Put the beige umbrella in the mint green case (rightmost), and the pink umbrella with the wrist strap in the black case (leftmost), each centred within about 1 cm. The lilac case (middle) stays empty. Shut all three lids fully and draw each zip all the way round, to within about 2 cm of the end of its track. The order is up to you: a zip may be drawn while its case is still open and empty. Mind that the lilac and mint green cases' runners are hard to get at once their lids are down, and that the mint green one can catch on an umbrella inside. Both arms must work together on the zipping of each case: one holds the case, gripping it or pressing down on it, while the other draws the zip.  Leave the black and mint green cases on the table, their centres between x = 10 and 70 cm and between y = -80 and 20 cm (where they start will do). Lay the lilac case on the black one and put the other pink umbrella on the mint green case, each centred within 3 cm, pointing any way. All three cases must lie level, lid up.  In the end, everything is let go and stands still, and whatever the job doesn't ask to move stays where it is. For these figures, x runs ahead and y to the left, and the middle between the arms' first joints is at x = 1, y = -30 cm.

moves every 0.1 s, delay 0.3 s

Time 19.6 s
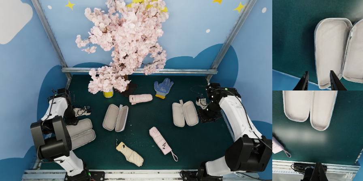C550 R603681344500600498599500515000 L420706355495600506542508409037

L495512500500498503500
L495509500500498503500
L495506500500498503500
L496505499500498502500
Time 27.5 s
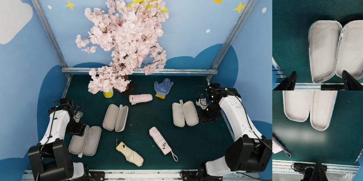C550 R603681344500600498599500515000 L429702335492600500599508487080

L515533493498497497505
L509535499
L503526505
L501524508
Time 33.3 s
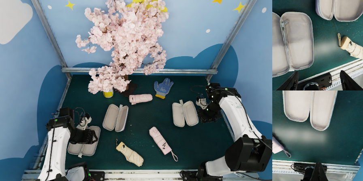C550 R603681344500600498599500515000 L454693324531594512595470488073

L519501521500482513500
L531499522500485514500
L520500522502486511500
L520501521503484510500
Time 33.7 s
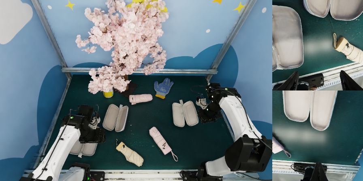C550 R603681344500600498599500515000 L464694324522597505597478494073

L523502519503484511500
L535501518502486512500
L523502517502487509500
L522503516504485507500
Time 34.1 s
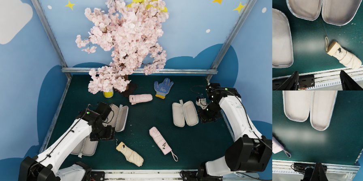C550 R603681344500600498599500515000 L475694326513599502599487500073

L524504514505484506500
L536504513505485506500
L527504513505487505500
L527505513506486504500
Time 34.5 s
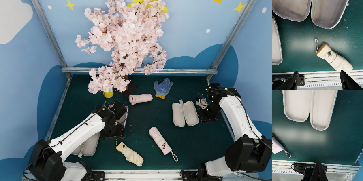C550 R603681344500600498599500515000 L485694328507600500600493507073

L530505513506486504500
L539506513506486504500
L529507512506488504500
L527507511506487504500
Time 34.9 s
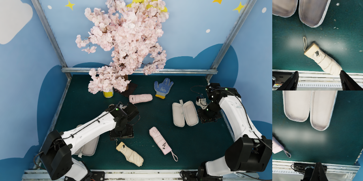C550 R603681344500600498599500515000 L496694327504600500599496515073

L530507510506486504500
L539508511507486504500
L528509509506489504500
L526509508505488505500
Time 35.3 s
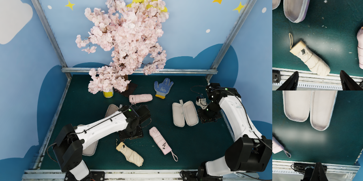C550 R603681344500600498599500515000 L507695327503600501597497522073

L529508509505487505500
L538509510506487505500
L526511506505490505500
L524511505505489506500
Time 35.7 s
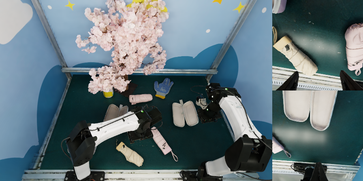C550 R603681344500600498599500515000 L519696327502600502595498530073

L525510506505488506500
L533510508505487506500
L524513506505489506500
L517513505504490507500
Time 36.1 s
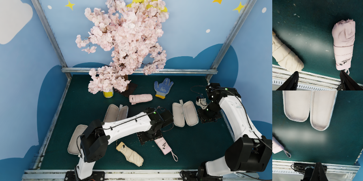C550 R603681344500600498599500515000 L531696327501600502593498537073

L512512506504491507500
L513510508505492506500
L510512508505493507500
L507513506504494507500
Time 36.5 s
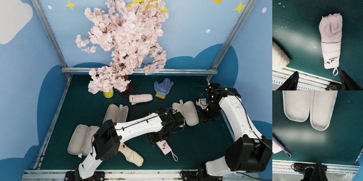C550 R603681344500600498599500515000 L542697326500600503590498544073

L505512506504494507500
L503512506504494507500
L502512506504495506500
L503513506505496506500
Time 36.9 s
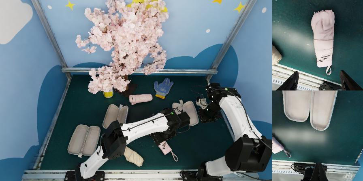C550 R603681344500600498599500515000 L547697327500600503588499548073

L503513507505496506500
L501513508505496506500
L498513508504497506500
L495513508504497506500
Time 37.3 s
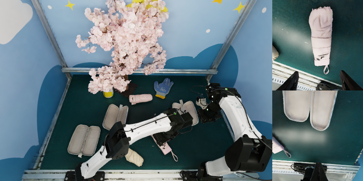C550 R603681344500600498599500515000 L550697326499600503587499550072

L496512508505498506500
L496513508505498505500
L497513508505498505500
L497512507504498505500
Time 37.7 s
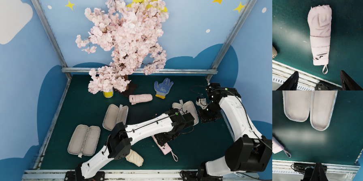C550 R603681344500600498599500515000 L551697326498600503586500551072

L498510505503499504500
L499505503
hold
L501496500
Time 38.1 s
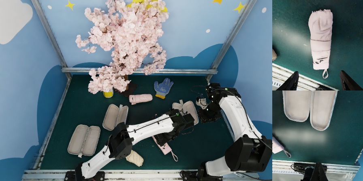C550 R603681344500600498599500515000 L550701328493600506585503553072

L501496500
L501496500
L500497500
L500498499
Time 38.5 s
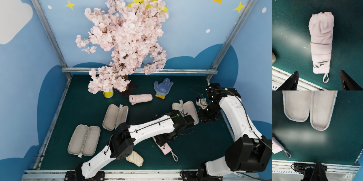C550 R603681344500600498599500515000 L550701328492599507585503553072

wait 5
L499512506
L497525511
L497530513
L500528513500501497500
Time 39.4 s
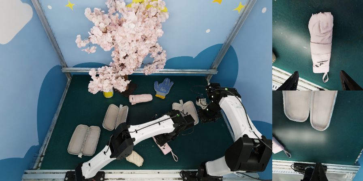C550 R603681344500600498599500515000 L550701328493599507585503553072

L504523515501501495500
L504522512501501495500
L505516510501501495500
L505513508501501495500
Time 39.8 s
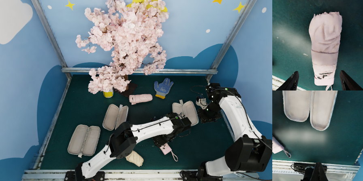C550 R603681344500600498599500515000 L548710329489599506585506552072

L504511507501500496500
L502511506501500497500
L502510506500500497500
L501510506
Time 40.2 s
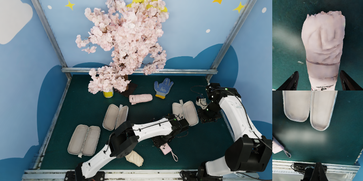C550 R603681344500600498599500515000 L548716331491599506586505552072

L500511506
L499511506
L499509505
L499506505
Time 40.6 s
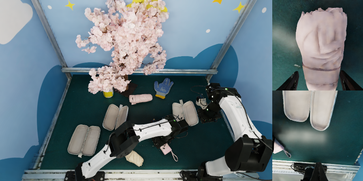C550 R603681344500600498599500515000 L549719331492599507586503552072

L499505504
L498506504
L498506504
L498504503
